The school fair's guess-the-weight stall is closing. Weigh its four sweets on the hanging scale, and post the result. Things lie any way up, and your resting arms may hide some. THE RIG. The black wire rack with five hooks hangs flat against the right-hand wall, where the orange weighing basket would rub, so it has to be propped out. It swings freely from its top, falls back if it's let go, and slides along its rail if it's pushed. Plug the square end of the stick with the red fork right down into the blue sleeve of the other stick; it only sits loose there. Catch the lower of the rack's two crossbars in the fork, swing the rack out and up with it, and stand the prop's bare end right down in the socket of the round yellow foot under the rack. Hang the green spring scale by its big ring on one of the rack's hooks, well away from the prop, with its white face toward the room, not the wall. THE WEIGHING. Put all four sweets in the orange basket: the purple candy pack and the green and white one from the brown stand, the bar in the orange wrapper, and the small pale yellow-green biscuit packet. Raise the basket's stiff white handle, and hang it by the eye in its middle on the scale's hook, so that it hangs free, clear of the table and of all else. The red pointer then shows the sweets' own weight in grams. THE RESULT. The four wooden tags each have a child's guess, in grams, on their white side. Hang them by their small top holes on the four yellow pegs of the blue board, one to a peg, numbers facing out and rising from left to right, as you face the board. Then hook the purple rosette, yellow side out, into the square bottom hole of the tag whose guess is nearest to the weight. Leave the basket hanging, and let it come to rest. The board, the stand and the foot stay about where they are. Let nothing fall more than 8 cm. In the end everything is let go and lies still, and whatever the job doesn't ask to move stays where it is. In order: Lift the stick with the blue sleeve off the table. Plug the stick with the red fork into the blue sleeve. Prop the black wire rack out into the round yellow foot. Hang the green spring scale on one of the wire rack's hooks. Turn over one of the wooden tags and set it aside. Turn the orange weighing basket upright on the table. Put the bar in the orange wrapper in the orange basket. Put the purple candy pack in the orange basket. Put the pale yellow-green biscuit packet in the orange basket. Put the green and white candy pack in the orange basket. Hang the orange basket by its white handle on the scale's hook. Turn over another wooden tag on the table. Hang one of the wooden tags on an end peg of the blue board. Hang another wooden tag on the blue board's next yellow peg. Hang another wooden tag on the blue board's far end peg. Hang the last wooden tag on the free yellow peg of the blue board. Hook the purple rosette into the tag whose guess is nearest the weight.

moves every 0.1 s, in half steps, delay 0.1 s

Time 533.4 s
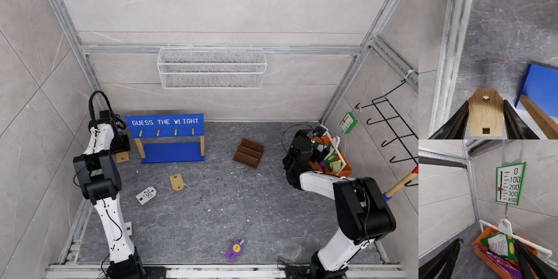C550 R611664395571502570570510429084 L405708405494596526596498527051

R454480542516464508500 L506432460515496483490
R455480536516466508500 L510420455517496482490
R453478535516466508500 L518418441518496478490
R462482527514472508500 L516434457515496481490
R458480526514472508500 L520438456516498479490
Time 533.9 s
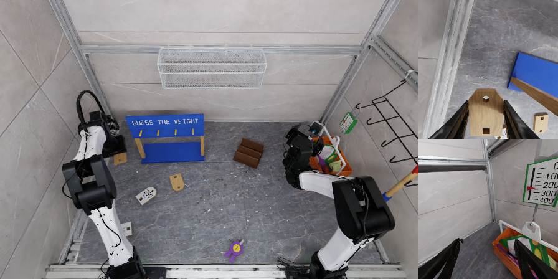C550 R603662402556500583582517445084 L406695397502594534595487529051

R455478528516470508500 L525444451516498477490
R449476530516466508500 L532444434515498475490
R458478524514472508500 L525446451516498479490
R456476519514472508500 L527440453518500480490
R452472518516470508500 L535446447518500478490
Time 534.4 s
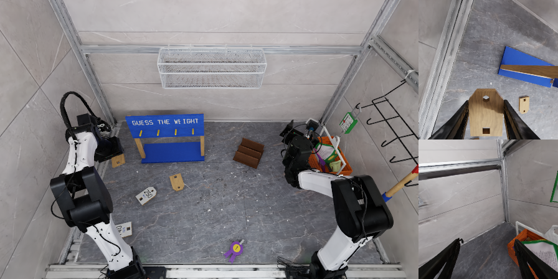C550 R597661406542498591589523459084 L410684388511590542592475530051

R447470521516466508500 L541452432517500474490
R456472517514472508500 L533458447516500479490
R455472515514470508500 L536456450518502478490
R451472514516468508500 L541460445519502476490
R445470514516466508500 L549464430517502474490
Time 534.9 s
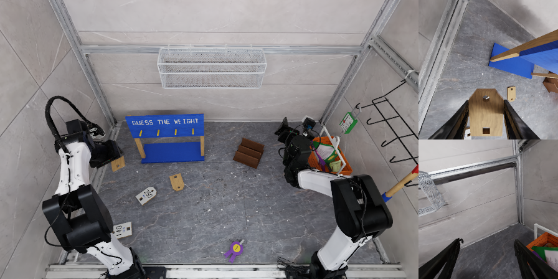C550 R589659409526494596593528476084 L416677376520584550588462528051

R456472511514472508500 L539466448518502480490
R448466507514468508500 L549458457522504479490
R443464506516464508500 L559462458528508474490
R441462505516464508500 L561466458526508474490
R437460502518462509500 L562454494532512480490
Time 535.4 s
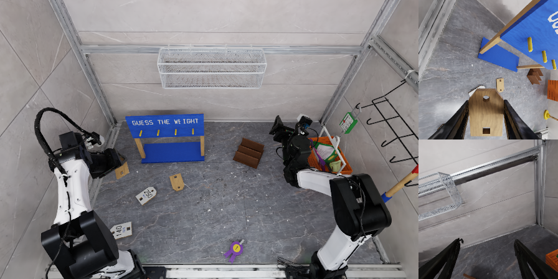C550 R580657411508491599595532495084 L424670365529576558583450523051

R434462499519458507500 L562444533539518485490
R436464498517460507500 L557450550538518487490
R438464494515460506500 L559452559536522489490
R439462490515462506500 L556448562536520491490
R439462488515462506500 L556444569537522493490
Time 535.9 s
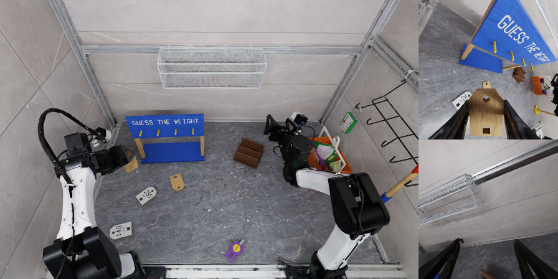C550 R570654411487486598592535517084 L434661371539562568582443506051

R451466489513470506500 L542454559531516494490
R452468487513470506500 L542450559531516494490
R450470485513468506500 L547438558535518493490
R445470481513464506500 L560428563539522494490
R457472484511470505500 L548436552535518495490
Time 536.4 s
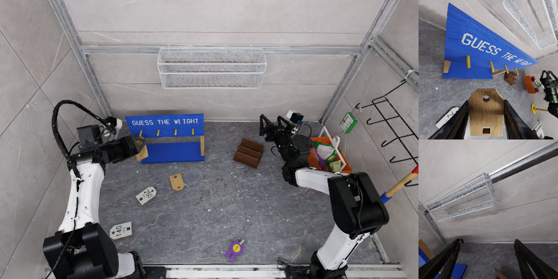C550 R561651409469481593586536535084 L444655381547551572580440490051

R456470480512470503500 L551436549533518494490
R454470478512468503500 L555432543535520493490
R449470474512464503500 L568426547537524491490
R458474479512470503500 L554436537533520492490
R457476474512470503500 L555434533533520492490
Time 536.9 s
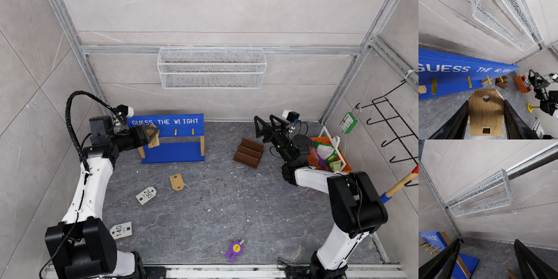C550 R553649406453478586578536551084 L455647388557539573575440473051

R456478472510468503500 L560430530533522492490
R451476466510464503500 L575422530537526491490
R462478473510472503500 L560432524533522492490
R463478469510470501500 L559432518533522492490
R461482467508468500500 L562430514534522490490
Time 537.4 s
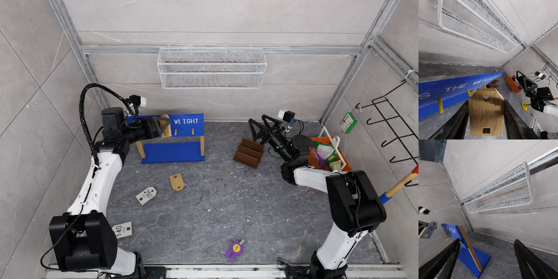C550 R546647402439476575567534565084 L466640391566527570569441458051

R456482462509464498500 L577422514536526489490
R467484469508472500500 L562436508531522492490
R464486464507470498500 L563436504534524490490
R459490458507464498500 L566438499534526488490
R460490456507464498500 L566442499534526488490
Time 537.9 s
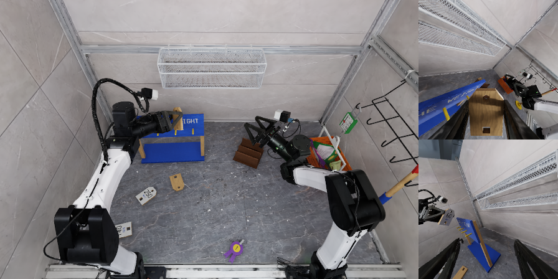C550 R540646396426475562554532578084 L479632393576515564559443443051

R456490447507458496500 L576452487538534489490
R454494438506452493500 L576458479542540488490
R452498430506448491500 L577474469544544489490
R454504424505444489500 L575494458542548490490
R459510419504444486500 L570514446541550492490
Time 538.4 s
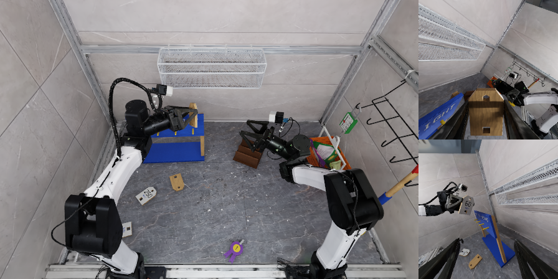C550 R532645386411476538532527591084 L494628389589499546540452422051

R464514418504442485500 L566522439541550492490
R469516421504448485500 L555522432541546494490
R471518430502454484500 L545520433538542496490
R474518441500460485500 L533516438536534497490
R482514460499472489500 L520510456530524497490
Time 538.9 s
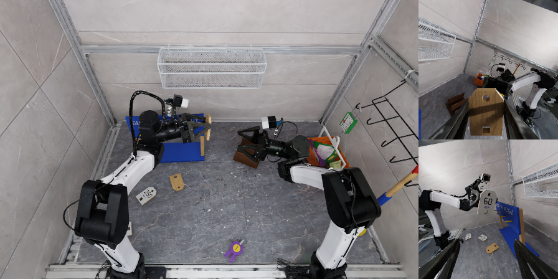C550 R526647372402484508504523597084 L505632379598490519515465407051

R479508478498484493500 L514514464521518499490
R476506489497492495500 L509516473516514500490
R472504497497496497500 L509520475512512501490
R475504502 L509524482510510501490
R478504505494502498500 L508526484508510500490
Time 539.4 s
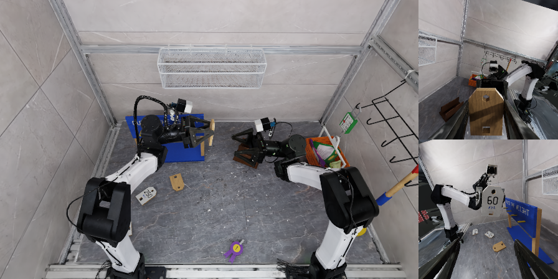C550 R522647368401486499496520598084 L507633373599488510506474404051

R481504508494504498500 L508526486506508500490
R481502509494504498500 L506526485506508502490
R482500512494506500500 L506524485506508502490
R486498513494506500500 L505522489506506502490
R492500514494506500500 L504520493
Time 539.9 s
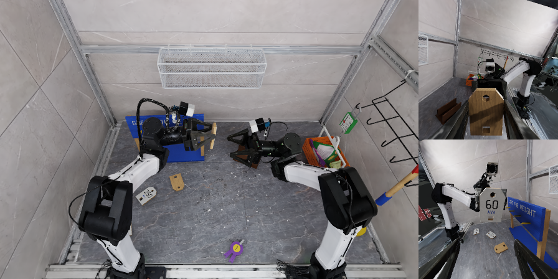C550 R518647367401487497494521598084 L508634371599488505502477403051

R496502515494508500500 L501522496
R498502514494508500500 L501522498
R498504514494508500500 L501522498
R499504512494506500500 L500522500
R499502510496506501500 L500518500
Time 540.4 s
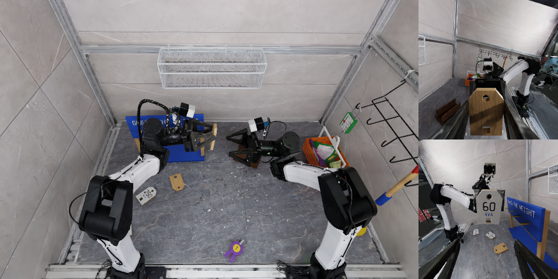C550 R518647368401487499496522598084 L508635371599488504501478403051

R500502506 L500510500
hold
hold
hold
hold
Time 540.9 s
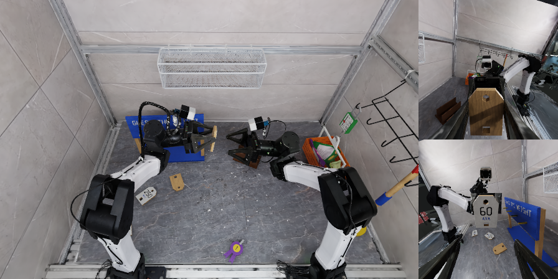C550 R518648370401487501498523597084 L508637371599488504501479402051

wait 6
R476496496
R457492497
R459490499
R461484508
R469484517
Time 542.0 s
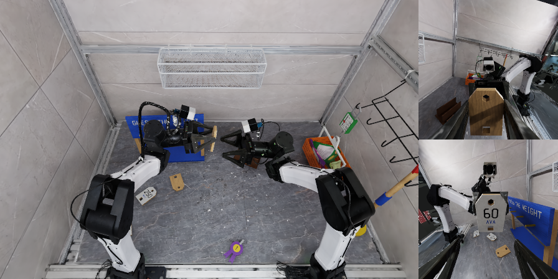C550 R512647367401487499496523597084 L508637371599488504501479402051

R469486517
R469490515
R476496514
R479498515
R481498516
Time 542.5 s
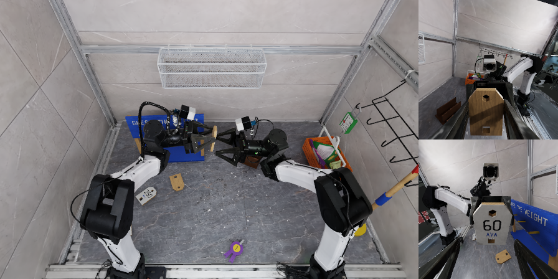C550 R507646368401487500497523597084 L508637371599488504501479402051

R479496515
R478494513
R482494512
R489496511
R494496513
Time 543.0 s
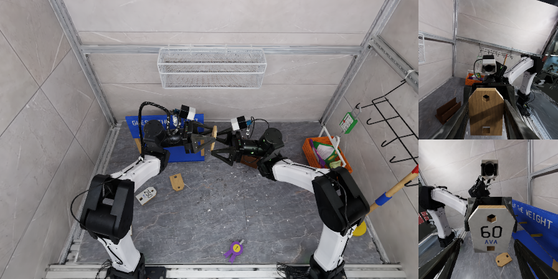C550 R503645368401487500497523597084 L508637371599488504501479402051

R497496512
R497496512
R497494512
R498496508
R498498506
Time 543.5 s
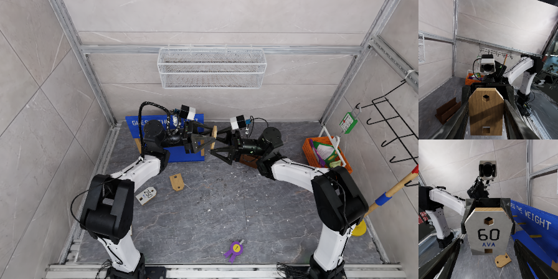C550 R503645369401487501498523597084 L508637371599488504501479402051

hold
hold
hold
hold
hold
R502500501500498500460
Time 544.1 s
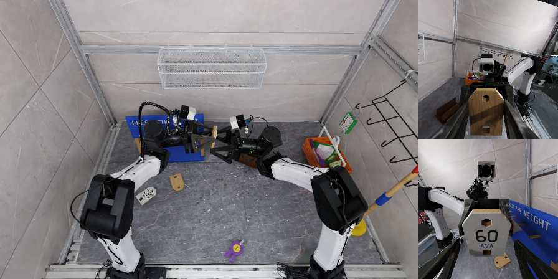C550 R503645369401487501498523597084 L508637371599488504501479402051

R502500501500498500460
R502500499500498500460
R502500499500498500460
R502500499500498500460
R502500499500498500460
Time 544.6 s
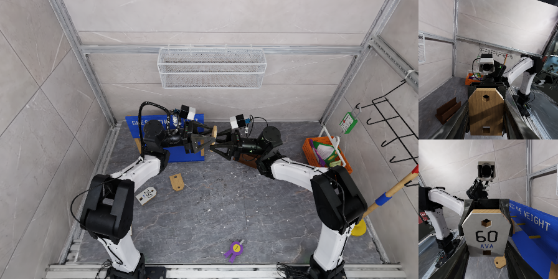C550 R503645370401487501498523597051 L508637371599488504501479402051

hold
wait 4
L500498500500500500514
L500498500500500500514
L500498500501500498513
hold
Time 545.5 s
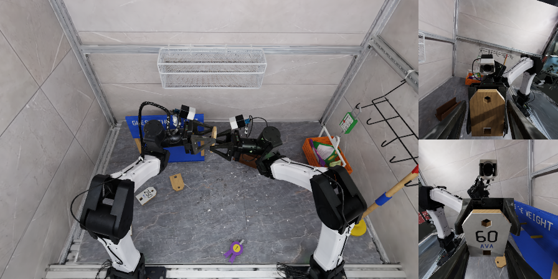C550 R503646369401487499496523597051 L508637371599488504501478403063

R499494502 L477502500
R499496502 L452506502
R499496502 L434510499
R501496502 L423510500
R491506510492508498490 L450510495
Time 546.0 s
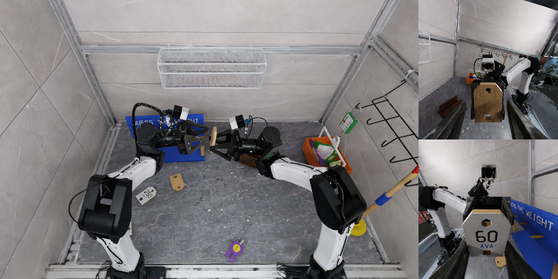C550 R503646369401487499496523597051 L499636371599487505503478402063

R480518520485512494490 L479512494
R469540531473518487490 L497514497
R458558534464520480490 L500514500
R452580533458522472490 L501516504
R454598531455524467490 L500516506
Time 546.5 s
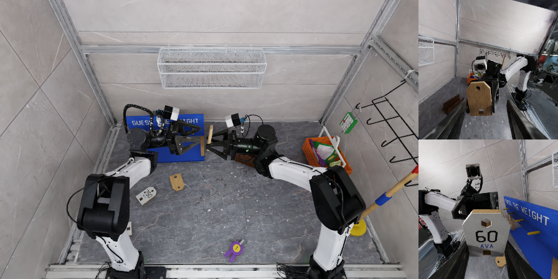C550 R498649373401493508505535593051 L496636370599487504501481402063

R462608525456524462490 L500516508
R468612518459522458490 L501510504
R475614508462520455490 L499504502
R482614499465520453490
R489618489465518452490
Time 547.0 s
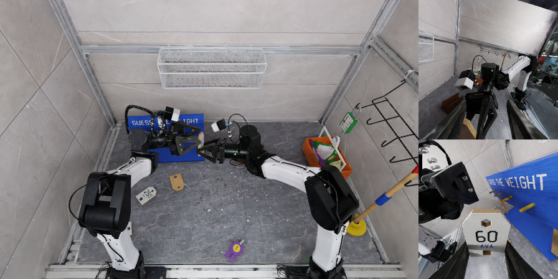C550 R492666377404519521528553580051 L496638370599487504501478402063

R495618480468514450490
R503614474471512447490
R509612467473510445490
R517606459475508446490
R523604452477504444490
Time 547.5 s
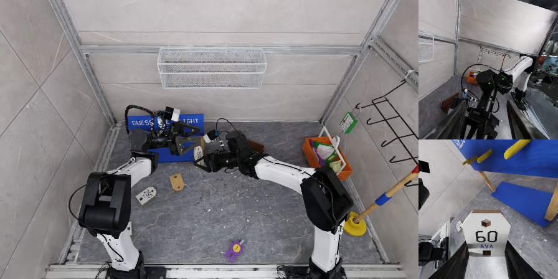C550 R491684373416549523550555567051 L496638370599487504501478402063

R531602446478502442490
R538596442478500442490
R545590438480498441490
R551584433480496441490
R558576430481494439490
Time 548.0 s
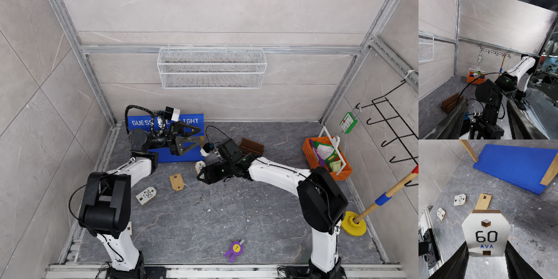C550 R497699365437575518568543559051 L496638370599487504501478402063

R563570428481492439490
R569562425481490439490
R576558423481488439490
R581550420481486437490
R585542419481484437490
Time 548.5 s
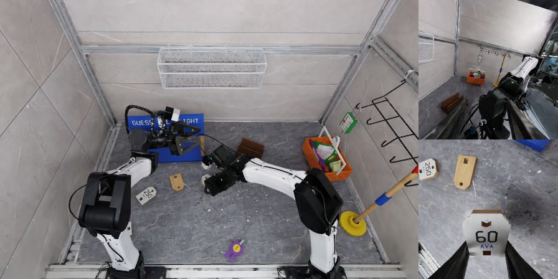C550 R507707355464593510577524559051 L496638370599487504501478402063

R589532420481482437490
R593524421481480437490
R585534429482482443490
R577546437482484450490
R558556451484488465490
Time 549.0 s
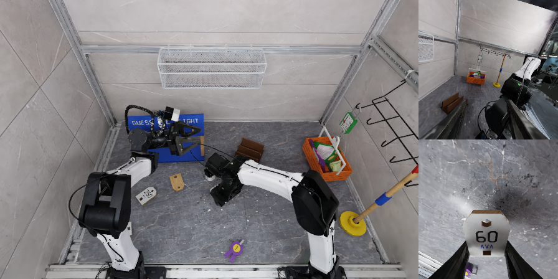C550 R517711346491600503577505564051 L496638370599487504501478402063

R545560462486490474490
R536556466488492482490
R526550472489494487490
R524536473490494489490
R521526475490494489490
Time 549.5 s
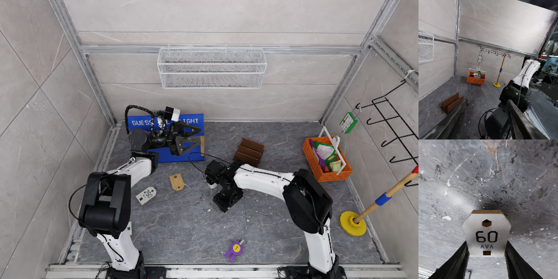C550 R520718344497600500576502565051 L496638370599487504501478402063

R522520473490494489490
R524518471490494489490
R525518469489494487490
R527518470489494487490
R524514473490494489490
